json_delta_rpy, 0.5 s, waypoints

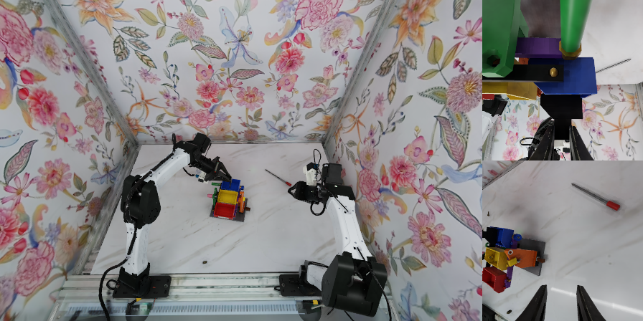R 300 -277 189, 50 43 -75, 0 -86 -50, 31. L 386 -4 168, -13 -76 -63, 99 -17 0, 17. Camera -120 -61 901, 64 0 -77, -1 -100 0

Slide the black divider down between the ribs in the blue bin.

{"right": {"position": {"x": 0.4, "y": 0.0, "z": 0.5}, "rotation": {"roll": -0.1, "pitch": 0.1, "yaw": 0.0}}, "left": {"position": {"x": -1.9, "y": -3.9, "z": -14.5}, "rotation": {"roll": 0.2, "pitch": -0.3, "yaw": -0.3}, "grip": 0.00}}
